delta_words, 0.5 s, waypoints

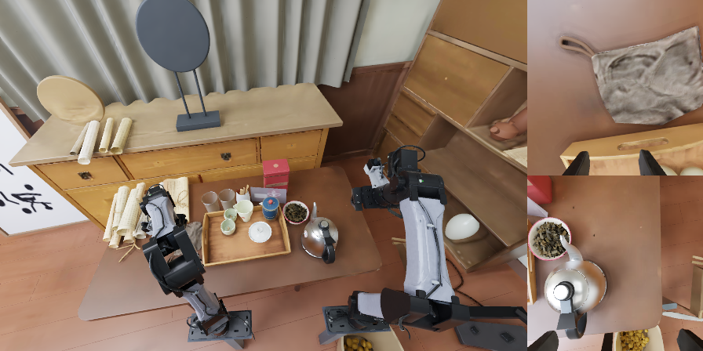R 321 576 414, -3 87 48, 100 1 5, 92. L -344 773 394, -3 100 2, 2 -2 100, 39. Camera 890, -2 74 68, 100 2 0

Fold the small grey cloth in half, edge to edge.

L left 10 down 16 near 2 tipnear 2 ccw 12 tipright 2 close 3
